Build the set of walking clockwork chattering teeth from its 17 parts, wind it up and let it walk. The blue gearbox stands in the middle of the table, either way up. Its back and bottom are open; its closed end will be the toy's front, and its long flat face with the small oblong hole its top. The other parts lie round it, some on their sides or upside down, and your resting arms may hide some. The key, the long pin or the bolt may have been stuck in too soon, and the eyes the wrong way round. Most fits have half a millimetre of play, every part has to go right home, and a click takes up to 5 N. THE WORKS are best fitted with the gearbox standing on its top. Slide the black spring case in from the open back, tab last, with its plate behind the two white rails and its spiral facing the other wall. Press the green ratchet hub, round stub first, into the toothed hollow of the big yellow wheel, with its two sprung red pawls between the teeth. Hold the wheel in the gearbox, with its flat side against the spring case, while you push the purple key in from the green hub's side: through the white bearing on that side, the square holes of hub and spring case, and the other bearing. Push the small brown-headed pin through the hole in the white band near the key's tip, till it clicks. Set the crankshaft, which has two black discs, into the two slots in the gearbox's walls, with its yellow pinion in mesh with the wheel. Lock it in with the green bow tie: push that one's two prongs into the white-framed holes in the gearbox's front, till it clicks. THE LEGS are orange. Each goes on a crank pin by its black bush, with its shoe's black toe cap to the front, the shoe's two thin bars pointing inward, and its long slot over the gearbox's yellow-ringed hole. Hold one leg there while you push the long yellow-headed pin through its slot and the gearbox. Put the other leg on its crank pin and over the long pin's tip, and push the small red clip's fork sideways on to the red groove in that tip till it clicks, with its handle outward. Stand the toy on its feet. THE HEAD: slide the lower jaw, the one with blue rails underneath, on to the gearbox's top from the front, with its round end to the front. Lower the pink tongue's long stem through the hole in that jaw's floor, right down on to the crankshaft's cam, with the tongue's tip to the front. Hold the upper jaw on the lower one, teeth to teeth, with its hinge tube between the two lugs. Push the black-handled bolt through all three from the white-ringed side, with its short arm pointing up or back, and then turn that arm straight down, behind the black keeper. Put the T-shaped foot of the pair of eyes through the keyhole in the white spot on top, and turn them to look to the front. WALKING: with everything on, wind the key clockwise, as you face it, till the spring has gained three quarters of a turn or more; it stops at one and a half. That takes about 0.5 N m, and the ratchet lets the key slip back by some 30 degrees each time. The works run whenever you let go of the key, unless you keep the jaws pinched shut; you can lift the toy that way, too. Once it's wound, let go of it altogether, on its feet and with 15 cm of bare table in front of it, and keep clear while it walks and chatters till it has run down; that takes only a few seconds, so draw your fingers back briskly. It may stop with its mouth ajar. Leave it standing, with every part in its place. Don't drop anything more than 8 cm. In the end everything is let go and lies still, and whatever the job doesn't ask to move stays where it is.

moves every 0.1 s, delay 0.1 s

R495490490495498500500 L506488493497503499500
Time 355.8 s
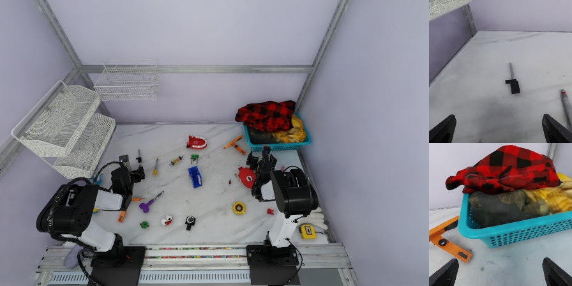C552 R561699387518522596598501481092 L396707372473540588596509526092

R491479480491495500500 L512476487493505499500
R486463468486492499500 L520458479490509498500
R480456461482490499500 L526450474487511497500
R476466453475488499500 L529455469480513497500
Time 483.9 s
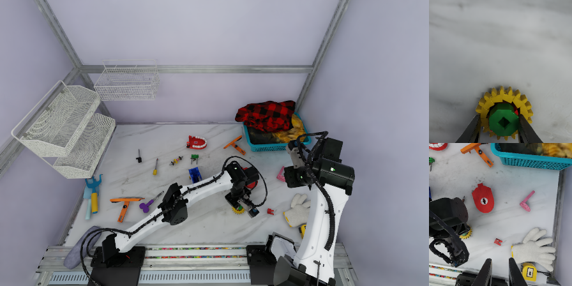C552 R567655332491587549598500518018 L531721326518597483420504440039

L497500498
L497500498
L497500498
L497500498
L497500498
L496500498
L496500498
L496500498
L497500498
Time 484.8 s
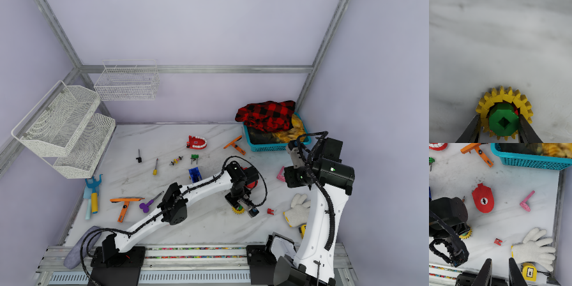C552 R567655332491587549598500518018 L531721326518597482420504440039

L496500498
L497497499
L498493499
L497492497
L495491494
L494490493501501502500
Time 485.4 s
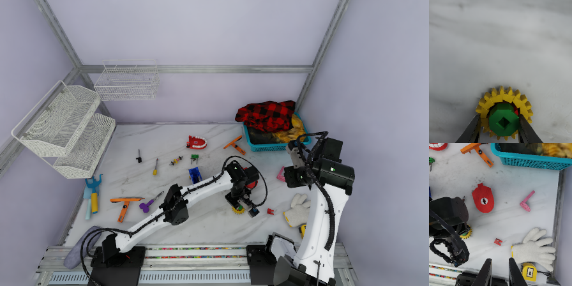C552 R567655332491587549598500518018 L531721326517597482420503440039

L495490494
L497489495
L497489495
L497489495
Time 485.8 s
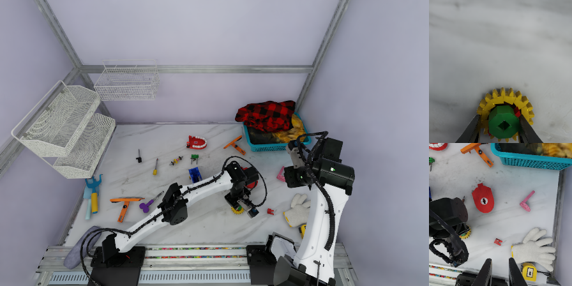C552 R567655332491587549598500518018 L530722325517597482420502440039

L497490495
L497489495
L497489495
L497489495
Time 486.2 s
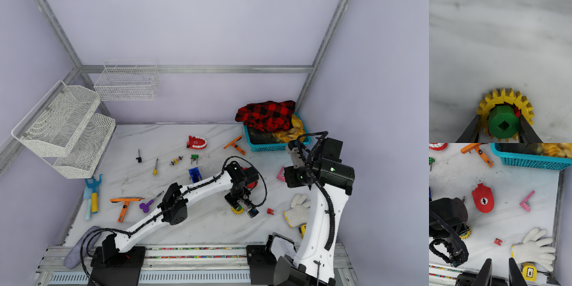C552 R567655332491587549598500518018 L530722325517597482420502440039

L497489495501501501474
L497489495501501501474
L496490495501501501484
L496490495501501501485
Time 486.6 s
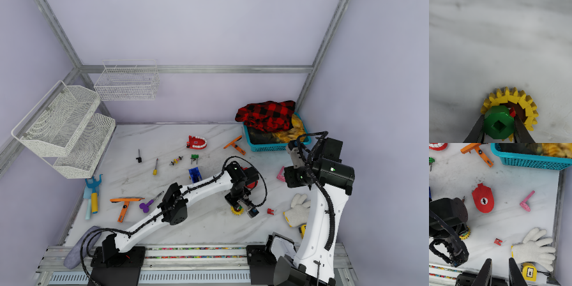C552 R567655332491587549598500518018 L530722325517597482420503440029

L497490496501501501485
L502489499501500499490
L505488502500499497490
L508492504500498495490
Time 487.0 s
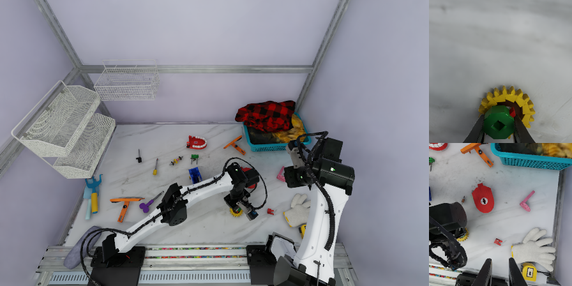C552 R567655332491587549598500518018 L528720323513597482419500441029

L508500505500498495490
L507504504500498496490
L510496506501498494490
L511493507501498494490
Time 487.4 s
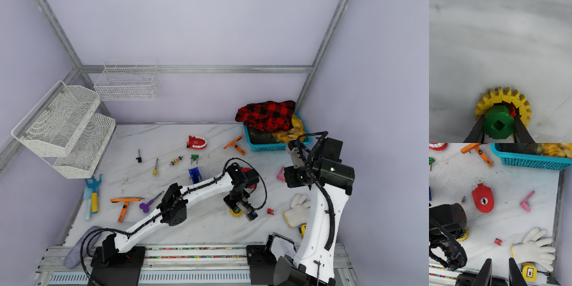C552 R567655332491587549598500518018 L528721322512597481419498441029

L511493506501498494490
L511493507501498494490
L511494506501498494490
L510494506501498494490
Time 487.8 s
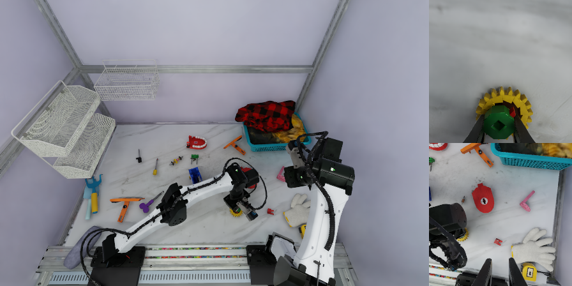C552 R567655332491587549598500518018 L528721323513597481419499441029

L508494505501499495490
L505495503500499496490
L502495501
L500495499
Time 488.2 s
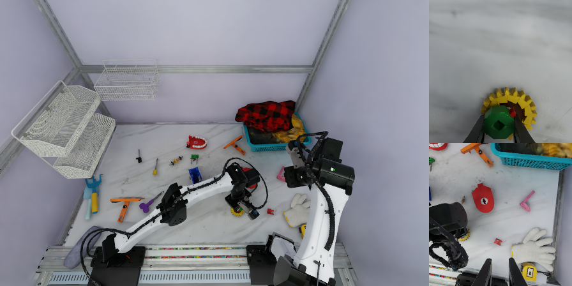C552 R567655332491587549598500518018 L530721323516597482420503440029

L500494499
L499494500
L500495500
L499498500
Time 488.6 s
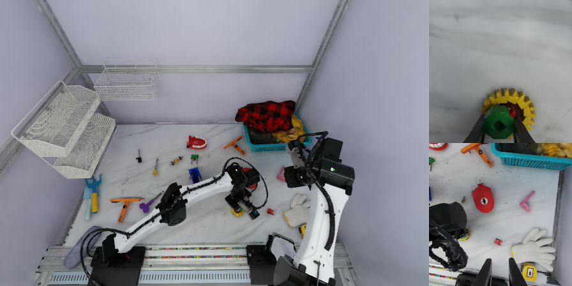C552 R567655332491587549598500518018 L531720323518597482420503440029

hold
hold
hold
L497505500500500502490
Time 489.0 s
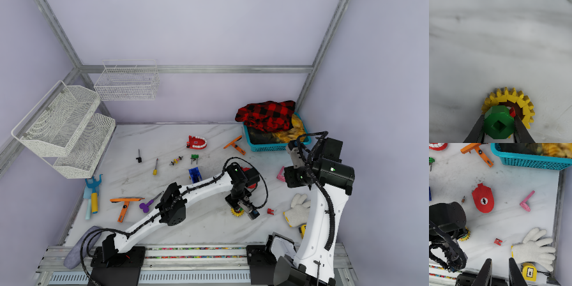C552 R567655332491587549598500518018 L530720323517597482420503440029

L496510500500500503490
L494515500499500505490
L493517500499500505490
L494517500500500505490
L494521501499500505490
L493523500499500506490
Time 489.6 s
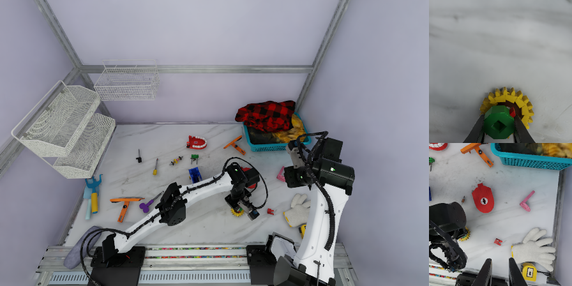C552 R567655332491587549598500518018 L530720323517597482420503440029

L492526500499500507490
L492527500499500507490
L492527501499500507490
L493526501500500506490
L493526501500500507490
L493526500500500507490
L493525501499500507490
L493522500499500506490
L493520500499500505490
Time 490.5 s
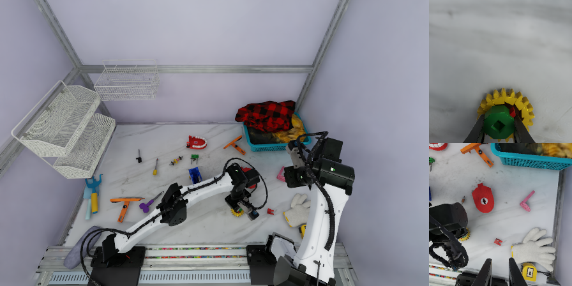C552 R567655332491587549598500518018 L530721323515597481420501440029

L493520500499500504490
L493520500500500504490
L493520500500500505490
L493520500500500505490
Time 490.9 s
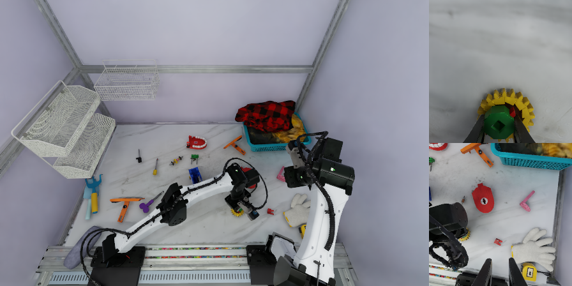C552 R567655332491587549598500518018 L530722323516597481420502440029

L493520500500500506490
L493520500500500506490
L493520500499500505490
L493520500499500505490
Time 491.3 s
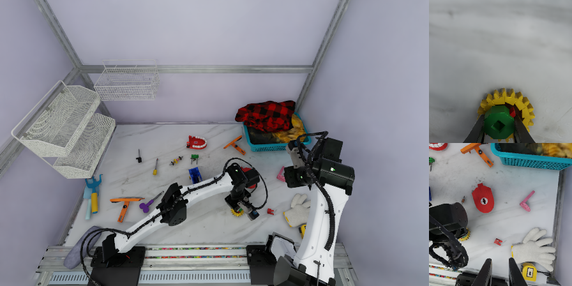C552 R567655332491587549598500518018 L530722323516597481420501440029

L493520500500500505490
L493520500500500505490
L493520500499500505490
L492520500499500505490
L492520500499500505490
L493520500499500505490
L492520500499500506490
L495513500500500504514
L498506501500500502512
L500499501501500500509
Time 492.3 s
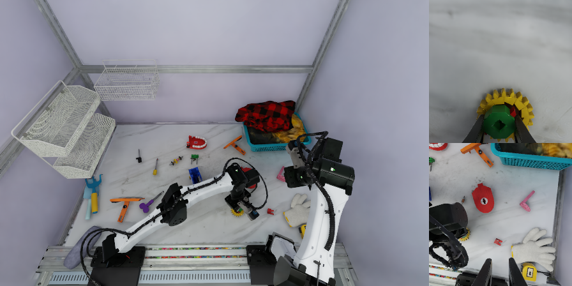C552 R567655332491587549598500518018 L530721323515597481420501440035

L504492502501500497500
L502487499502501498500
L499482496
L500475496
L500468498
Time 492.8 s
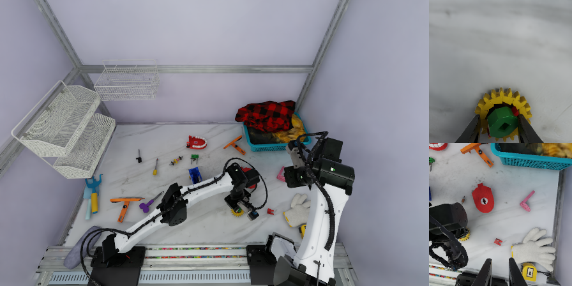C552 R567655332491587549598500518018 L529721323514597481420500440039

L501468499
L500479498
L494499494499501504500
L494504494498501504500
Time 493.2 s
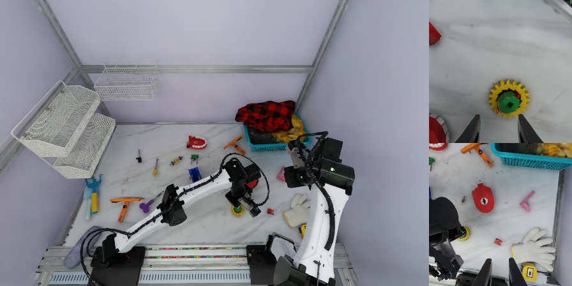C552 R567655332491587549598500518018 L530712324519597484420505440039

L498503496
L499500496
L500498497
L501498498
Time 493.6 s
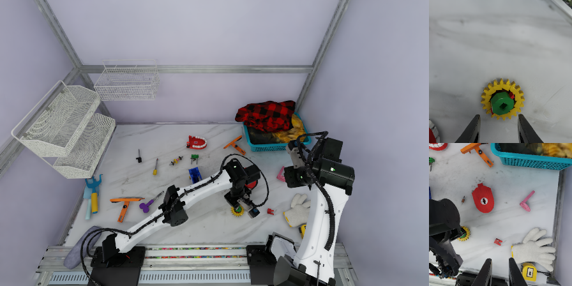C552 R567655332491587549598500518018 L529714323516597482420502440039

L502499498
L502501498
L501501499
hold
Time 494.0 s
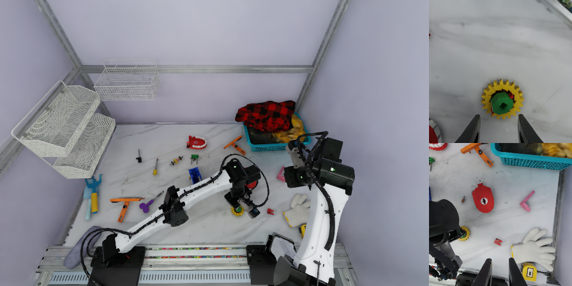C552 R567655332491587549598500518018 L529713323516597482420502441039

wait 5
L502500503499500498500
L501500502499499496500
L501501503499499492500
L502501503498499488500
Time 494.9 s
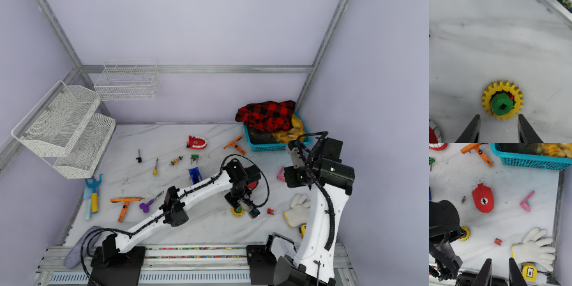C552 R567655332491587549598500518018 L529714322516597482420502441039

L504496505498498483500
L516477513502497470500
L525474518503497465500
L520482512502499470500
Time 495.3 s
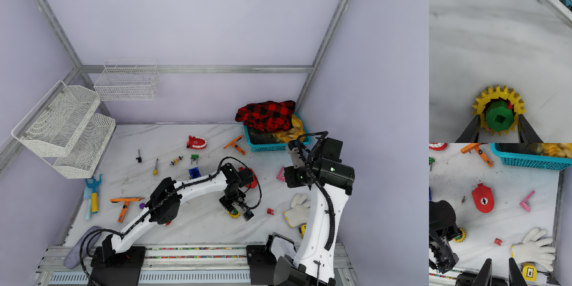C552 R567655332491587549598500518018 L524720320521595477421502439039

L519484510501499471500
L518482508501500470500
L515483507501500472500
L514484507502500479500
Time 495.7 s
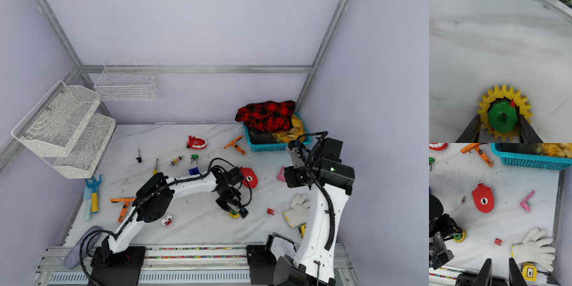C552 R567655332491587549598500518018 L525720321540588475425516436039

L514485507503500485500
L512486506503500489500
L507487504503500492500
L505487503502500494500
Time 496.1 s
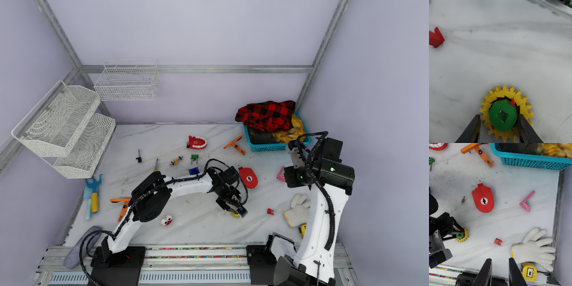C552 R567655332491587549598500518018 L527720322549584475427524436039

L503488502501500494500
L502488502501500495500
L502488502501500496500
L502489502501500497500
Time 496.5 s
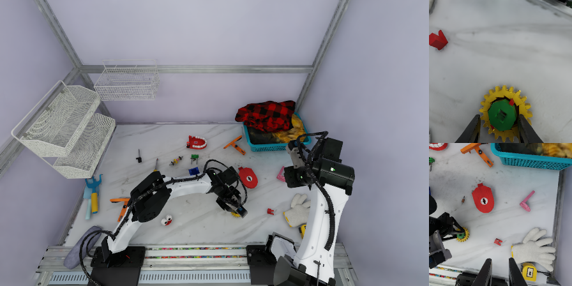C552 R567655332491587549598500518018 L528719322551582476427527437039

L502491502
L501495501
hold
hold
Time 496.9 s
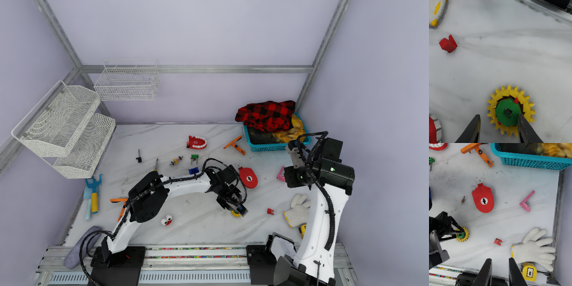C552 R567655332491587549598500518018 L528717323554581477428529437039

hold
L501503499
L502504498
L503506497
L504508496
L505510496
L505512496
L503512497
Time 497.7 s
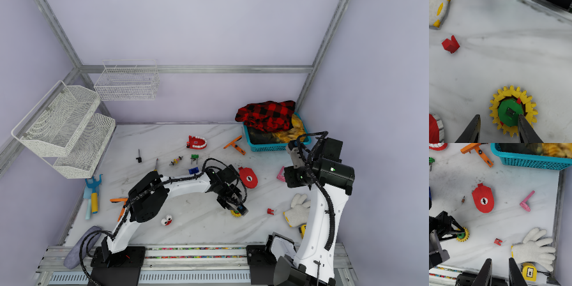C552 R567655332491587549598500518018 L529716323555581477429530437039

L502513496
L502513496
L501513496498500503500
L501514496498500503500
L501514496498500503500
L501513496498500503500
